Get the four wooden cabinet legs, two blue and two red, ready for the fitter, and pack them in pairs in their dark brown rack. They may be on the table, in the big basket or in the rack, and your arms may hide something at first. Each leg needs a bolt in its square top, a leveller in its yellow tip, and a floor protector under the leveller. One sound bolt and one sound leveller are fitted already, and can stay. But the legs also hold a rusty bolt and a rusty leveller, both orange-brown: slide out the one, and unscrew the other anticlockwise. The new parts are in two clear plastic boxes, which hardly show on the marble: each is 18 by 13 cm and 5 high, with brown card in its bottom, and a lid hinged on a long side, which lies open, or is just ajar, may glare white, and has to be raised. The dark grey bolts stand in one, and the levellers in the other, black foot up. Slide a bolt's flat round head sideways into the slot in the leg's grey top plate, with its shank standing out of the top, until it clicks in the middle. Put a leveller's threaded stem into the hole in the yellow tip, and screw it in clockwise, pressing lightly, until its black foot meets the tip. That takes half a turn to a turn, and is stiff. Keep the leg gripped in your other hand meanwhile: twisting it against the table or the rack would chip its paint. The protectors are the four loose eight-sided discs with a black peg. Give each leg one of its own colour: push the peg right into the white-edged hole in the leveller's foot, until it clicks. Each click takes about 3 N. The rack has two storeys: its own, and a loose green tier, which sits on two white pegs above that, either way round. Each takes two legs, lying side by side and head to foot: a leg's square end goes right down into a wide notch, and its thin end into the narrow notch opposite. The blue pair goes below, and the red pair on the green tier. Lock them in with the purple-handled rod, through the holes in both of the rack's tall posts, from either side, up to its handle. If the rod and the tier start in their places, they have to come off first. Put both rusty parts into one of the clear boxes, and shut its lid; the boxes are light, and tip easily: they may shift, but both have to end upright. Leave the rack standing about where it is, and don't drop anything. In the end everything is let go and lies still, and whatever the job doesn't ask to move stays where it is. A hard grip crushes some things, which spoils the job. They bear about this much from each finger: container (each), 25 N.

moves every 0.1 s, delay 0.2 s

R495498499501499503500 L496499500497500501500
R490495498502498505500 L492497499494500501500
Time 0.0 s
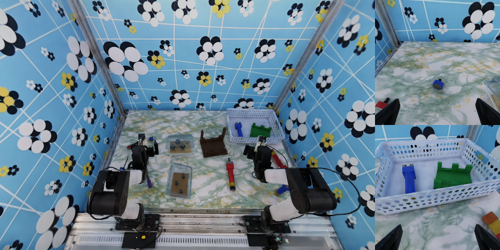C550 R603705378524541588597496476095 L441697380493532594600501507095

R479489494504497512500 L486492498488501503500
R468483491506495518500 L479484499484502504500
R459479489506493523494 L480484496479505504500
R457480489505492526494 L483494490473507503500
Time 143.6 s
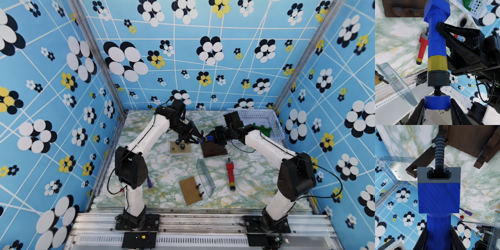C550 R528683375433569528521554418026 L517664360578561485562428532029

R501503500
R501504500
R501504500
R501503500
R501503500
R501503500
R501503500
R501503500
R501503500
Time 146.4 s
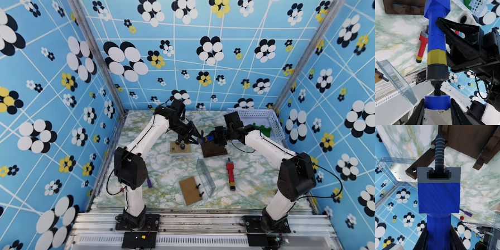C550 R528683376434569529521554418026 L517663359578561485562429532029

L502503503
L502503503
L504505505
L505507506
L506509508
L507511509
L507512508
L508514509
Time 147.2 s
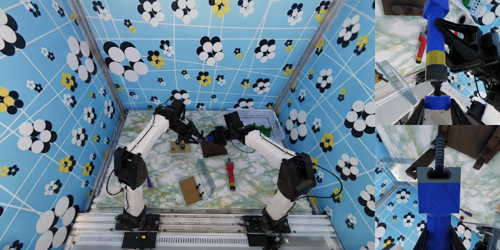C550 R528683376434569529520554418026 L517663359578561485562428531029

L508516511
L508517511497500501490
L508518512497500501490
L509518513
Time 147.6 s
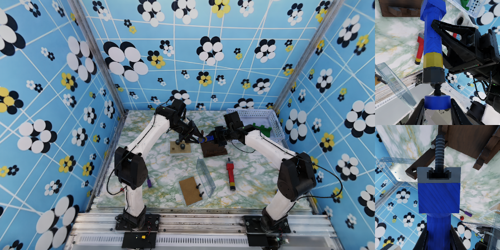C550 R529684376434569529520554418026 L518664360579560485561427531029

R498497499 L508516512
R498497499 L508516513
R497496499 L508517513
R497496499 L508517513
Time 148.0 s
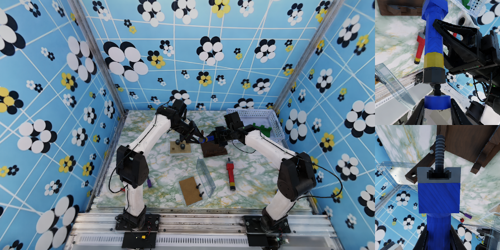C550 R530684376435570530520553418026 L519665360579559484561427532029

R496496499 L507517512
R496496499 L507516512
R496496499 L507516512
R496496499 L507516512
R496496499 L507516512
R495495498 L506516511
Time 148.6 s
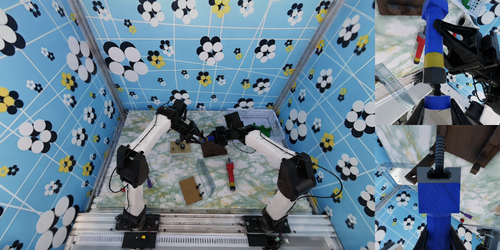C550 R530685376435570530520553418026 L519665361579559484561428533029

R494493497502498502490 L504513509502499503490
R493491497502498502490 L504511508502499503490
R493491497503498502490 L504511509502499503490
R493491497503498502490 L503510508503500502490
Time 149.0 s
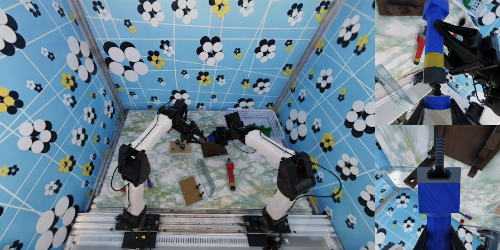C550 R531686376436571529520552417026 L519666361579559483561428534029

R493491497503498502490 L502509507503500502490
R493491497503498502490 L501506505503500502490
R493491497503498503490 L499504503503500502490
R493491497502498502490 L498501501503499502490
R493491497502498502490 L496498499503499502490
R493491497502498502490 L495495497502499502490
R494491498502498502490 L494492495503499502490
R496491499502498502490 L492491494503499501490
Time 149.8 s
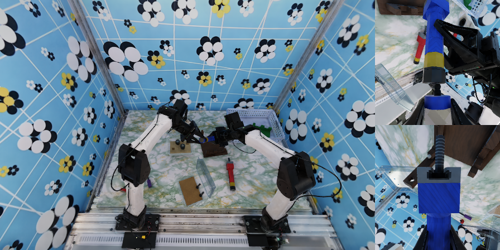C550 R530686376436571529520552417026 L519666361579559482561429535029

R498492500 L491489494504499501490
R501494501 L491491495503499501490
R504496502 L490494496503499501490
R505498503 L491498498
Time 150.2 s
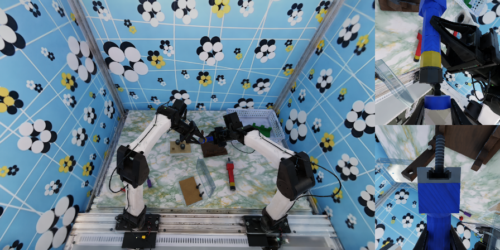C550 R527684375433569527521553418026 L518663359579559483561429535029

R506500504 L493501500
R506500504501502498490 L495502500
R506501504 L496503501
R506501504 L496503501
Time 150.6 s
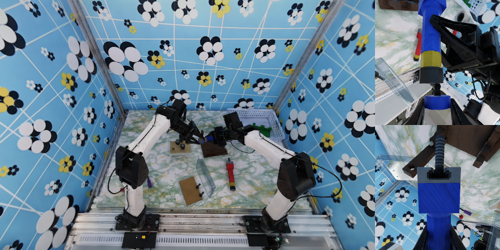C550 R527684375433569528521554418026 L518663359579559483561428534029

R505501503 L495503501
R505501503 L495502501
R504501502 L495502501
R503501501 L495502500
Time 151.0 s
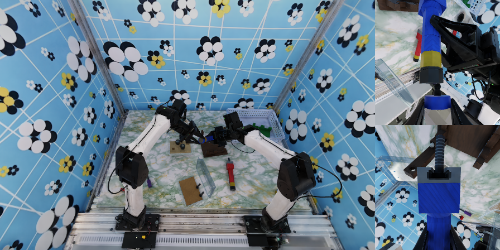C550 R528683375433569529521554419026 L518663359579559483560428534029

R502501500 L495502500
L495502500
L496501500
L496499501
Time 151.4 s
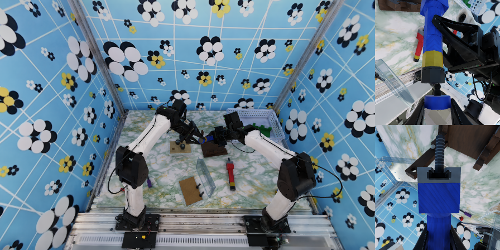C550 R528684375434569529521554419026 L518664359579559483561428534029

L497498501
L497498501
R499502500 L498499501
R500502500 L498499500
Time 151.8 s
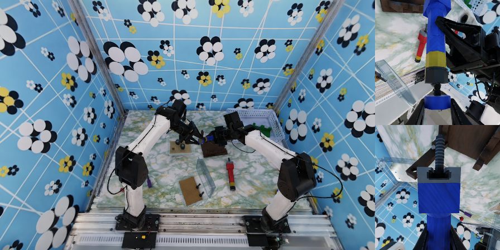C550 R528683375434569529521555419026 L518664359578560484562428533029

R500502500
R500503500 L500498499
R500503500 L501497497
R500503501 L501497497
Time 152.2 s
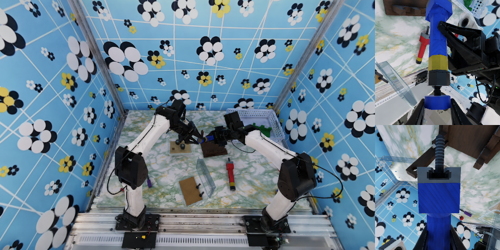C550 R528683375434569529521555419026 L517664360578561485562429533029

R501503501 L501497497
R501503501 L501497498
R500503501 L501497498
R500503500 L501498498
R500503501 L501498498
R501503501 L501498498
R501503501 L501498498
R500503500 L501498498
R500503500 L501499499
R500502500
R501502501
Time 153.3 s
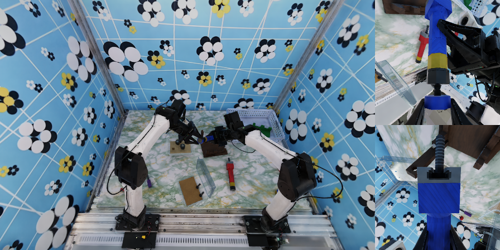C550 R528683375433569529521555419026 L517664359578560484562429533029

R500503501
R500503500
R500503500
R501503501 L502502502500499500490
R501503500 L503504503
R501503500 L504506505
R500503500 L505506507
R500502499 L505506507
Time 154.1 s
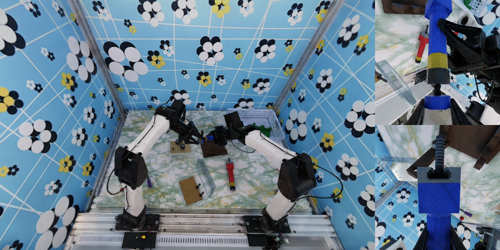C550 R528683376434569530521555419026 L517664359579560484561428533029

R500502499 L505509508
R500502499 L506511509
R500502499 L506512510
R500502499 L508514511
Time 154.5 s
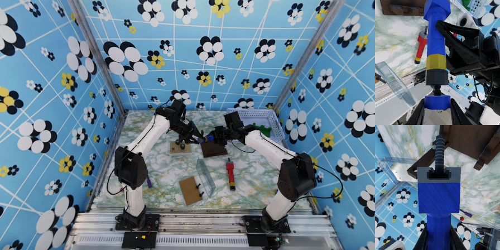C550 R528683376434569530521555419026 L518664360579560485561428533029

R500502499 L509516513500499501490
R500502499 L509516513
R500502499 L509516513
R499502499 L509516512
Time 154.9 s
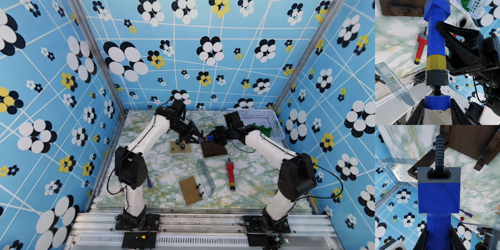C550 R529683376434569530520555419026 L518664361579559486560428534029

R499502499 L508515511
R499502499 L507514510
R499501499 L507513509
L507512509
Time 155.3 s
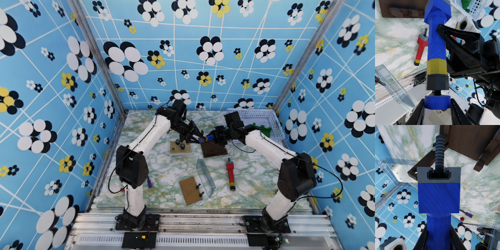C550 R529683376434569530520555419026 L518665361579560486560428534029

L507512509
L507512509
L506511509
R499498498 L505507506
R498496498 L503503504
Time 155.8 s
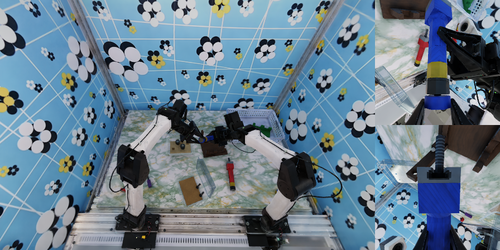C550 R529684376435570530520554418026 L519668363579560485561429535029

R497495497 L502502503
R496495497 L502502503
R496495497 L501502503
R496495497 L501501503
R496495497 L501501502
R496495497 L501501502501500501517
R495495497 L501501502501500501517
R495495497 L501501502501500501515
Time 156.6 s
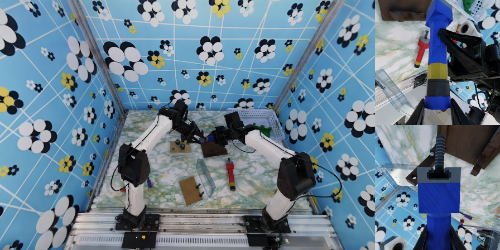C550 R530685377436571530520553418026 L520668363579560485561429535030

R500496500 L497499499
R505497504 L494496498
R506498505502503499490 L494495497
R506498504501503499490 L492492494
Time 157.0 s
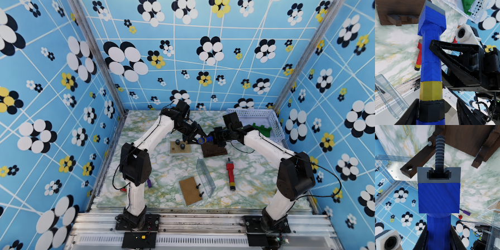C550 R527684375433569527522553418026 L522670364578561486561428532045

R505498503 L489488492
R504498502 L479479490
R504498502 L471469488500500498500
R503499501 L467464484504501498500
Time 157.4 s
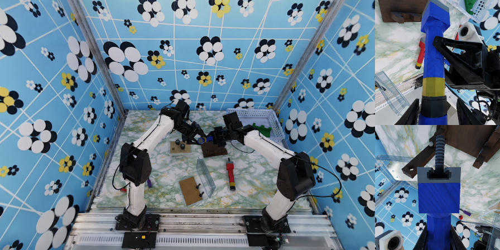C550 R527684375433569528522554419026 L520669363577562485563430535045

R502500501 L468462478507503498500
R502494500501500498490 L476472473513507499500
R502487500502498497490 L481483472518509501500
R504474498505495493490 L485499472522510502494
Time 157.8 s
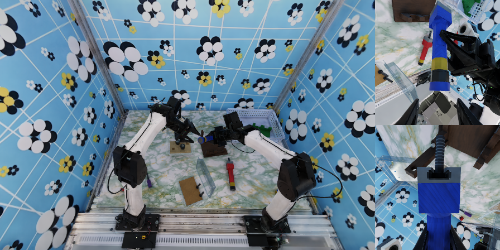C550 R528683375434569529521554419026 L511660361577562488562428531045

R505460498509491489490 L487510474524510504494
R507462496512488486490 L490516478526511504493
R509472491512486482490 L493516481528512504500
R513492488510485479490 L495517481529513504495
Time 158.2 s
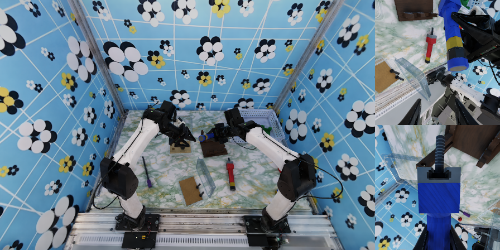C550 R529673377437571532528559424026 L506662352575566493566426512038

R513503486509484478490 L496518482530513504500
R511510487509482478490 L497519482530513504495
R510511489509482478490 L497520483530513503500
R509512492510481479490 L498521485530514503495
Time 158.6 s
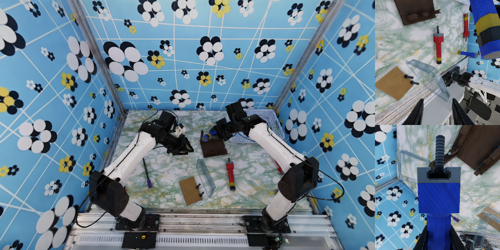C550 R534671374447579532548559435026 L504668343571570500570429487032

R509513495511481479490 L499521486529514503500
R508518496510480479490 L501522486529514503495
R509522497509480478490 L501522486529514502500
R508528497507480478490 L502523486529514502500
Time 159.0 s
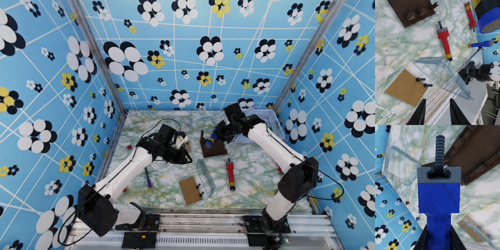C550 R537674373457584533570554452026 L504678334569572507568440458025

R508535497506480477490 L503522488530514501500
R507540498504479477490 L505523489530515501500
R506543501504479477490 L505523490529515500500
R504545506504479477490 L507523492529515500500
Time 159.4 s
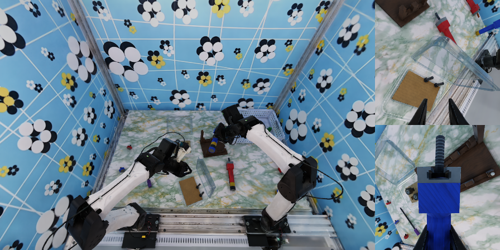C550 R539678372466588533584544468026 L504686328568572512562452439025

R503548508503479477490 L509523492529514499500
R500549512503478477490 L512524494529514499500
R498549515503478478490 L514524496529514498500
R496548517502479479490 L516522500529513497500
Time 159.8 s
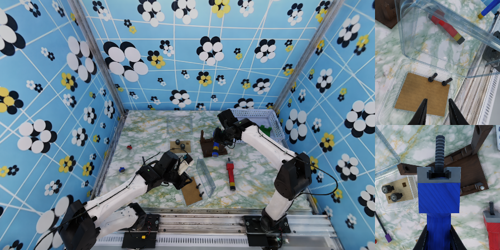C550 R541688374477592532595529486026 L505696321569571516552468420025

R495544517501481481490 L517518503527511496500
R495533514501486485490 L515509507521508495500
R493524515502488488490 L515505509518506495500
R492517516503490491490 L514502510516504495500
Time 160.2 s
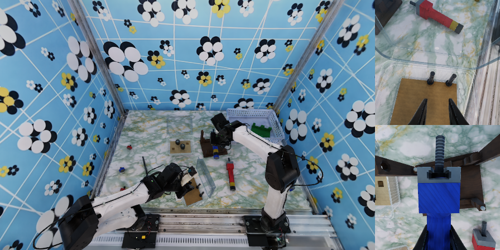C550 R541701378487595529599513503026 L508706319571568520540485410025

R491516515502491492490 L513504506514504496500
R492518513500493492490 L509504505511503497500
R493519509499494492490 L506501505509502497500
R493518508499494493490 L505499504507501497500
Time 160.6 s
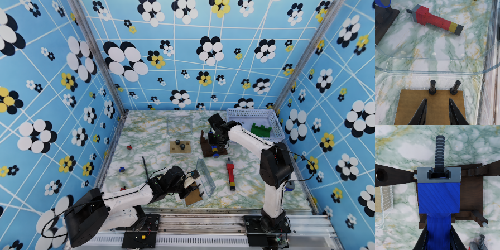C550 R539703383490594532599507511026 L512708320573564524536494407025

R494517506499495493490 L503501502506501497500
R495515505499496494490 L502502500505501498500
R494515505499496494490 L500502500504501499500
R494516505498496494490 L500501500503501499500
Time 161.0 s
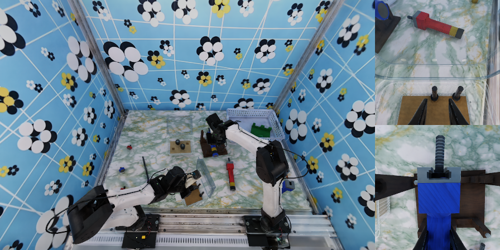C550 R538705385491594532599505513026 L513708321574562526536496407025

R494515504498496495490 L500501500503501499500
R496515502498497495490 L500501500503501499500
R498513499497498495490
R498513499498498496490
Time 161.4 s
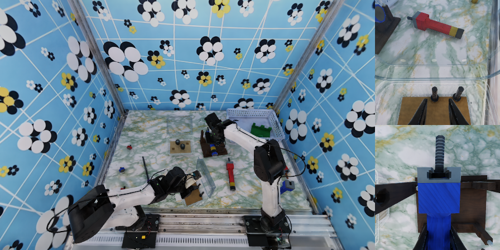C550 R537706387491594533599504515026 L514708321575561527535498406025

R498513499497498496490
R498513498497498496490
R498512498498498496490
R499508497498499497490
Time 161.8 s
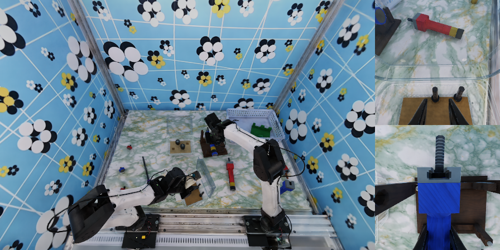C550 R537707387492594532599503516026 L514708321575560527535499406025

R500503498
hold
hold
hold
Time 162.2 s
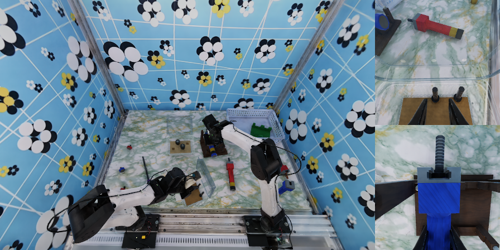C550 R536709386494595531599500517026 L514708321575560527535499406025

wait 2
R501501501 L500503500
R501503501 L502506501
R502506502 L505512503500500500495
R502509502 L508515505500499499495
R502512502 L510513506
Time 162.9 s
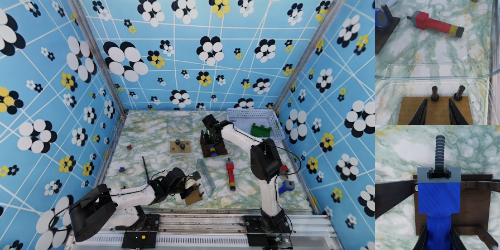C550 R536709386495595530599500517026 L514711321574562526534499406022

R501514501 L511509508502499497500
R502516499 L511503508503499496500
R503518498 L510501508503499496500
R503520498 L508499506502499496500
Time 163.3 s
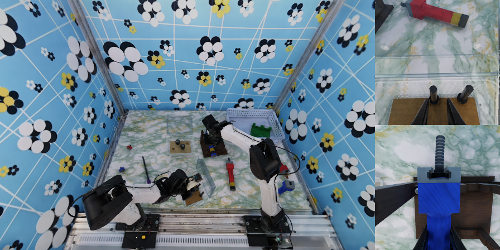C550 R536711387494595531599500517026 L515718322572564526534499406020

R502520499 L507498505502499496500
R502517499 L505497503501499497500
R502515499 L504496502
R502514499 L502496502
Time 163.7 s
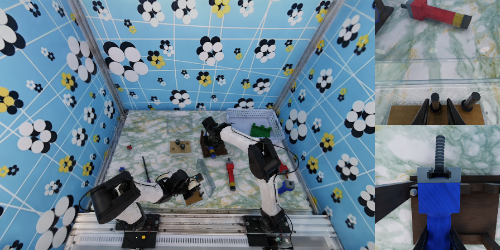C550 R536715387495595531599500517026 L517719323574562527534500406020

R502515499 L502497502
R502515498 L502497502
R502515498 L502497502
R502514498 L501498502
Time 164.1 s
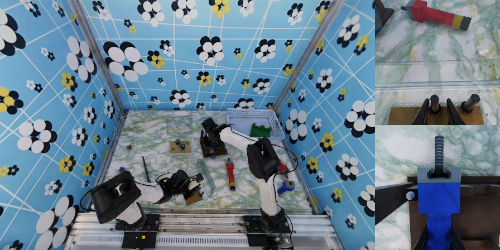C550 R536717387495595531599500517026 L517718323574561527535500406020

R502511498 L501499501
R502509497
R502508497 L501499501500500500480
R502508497 L500499501500500500480
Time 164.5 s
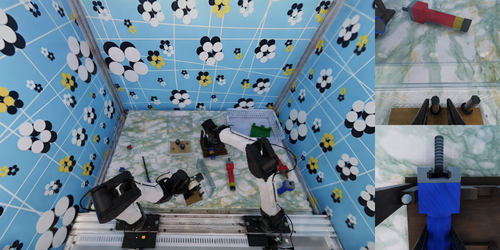C550 R536718387495595531599500517026 L517718323574561527535499406020

R502506497 L500500501500500500492
R502505498 L500500501500500500492
R502505498 L500500500500500500492
R502505498 L501499500
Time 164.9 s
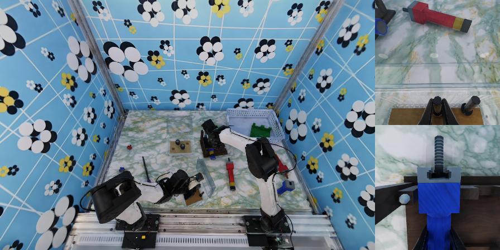C550 R536719387495595531598500518026 L517718323574561527535499406009

R502505498
R502505498 L500499501
R502505498
R502505498
R502505498
R502505498
R502505498
R502504498
R501503498
R501502499
R501501499
R501501499500500500514
R501501499499500500510
R501501499499500500509
R502501497
R502501497
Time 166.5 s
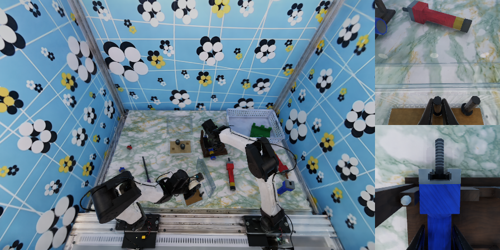C550 R536719387494595532598500518036 L517718323574561527535499406009

R502501497
R502496497
R502490497
R503476497
R503462498499499499500
R510454499500497497500 L500498500
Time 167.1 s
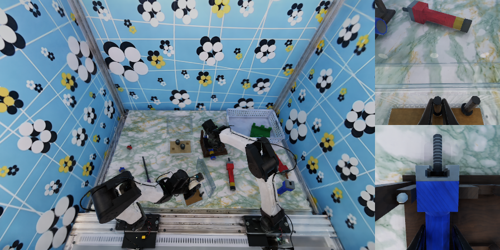C550 R537719386496595529598499517036 L517718323574561527535499406009

R518451497500496495500 L499497499
R531455491499493491506 L496491498
R540458488499491488506 L494487498
R536464489500491489500 L494488497
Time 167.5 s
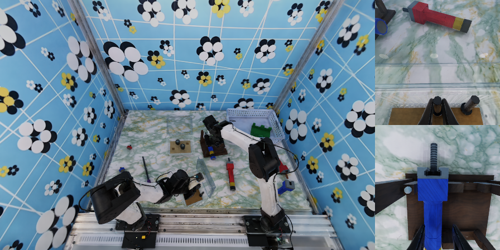C550 R540710386498596527598496521038 L517717323574561527535499406009

R536466486499489488505 L492487496
R538470482498488487505 L488486495
R536473480497488487500 L487486495
R540475476496487486500 L485482497
